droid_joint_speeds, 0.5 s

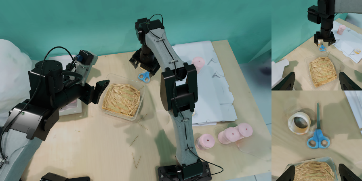R joints 11 137 124 -81 -7 51, 436 -131 75, -10 10 -99, -66 -75 -1, 77. L joints -22 68 65 -31 18 11, 314 44 295, 61 -59 -53, -68 -73 2, 81. Camera 14 -44 849, 39 -5 -92, -12 -99 0

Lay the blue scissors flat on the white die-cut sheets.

[0.00, -0.01, 0.00, 0.01, 0.00, -0.01, 0.15, 0.51, -0.57, 0.00, -0.71, -0.25, -0.04, 0.11]
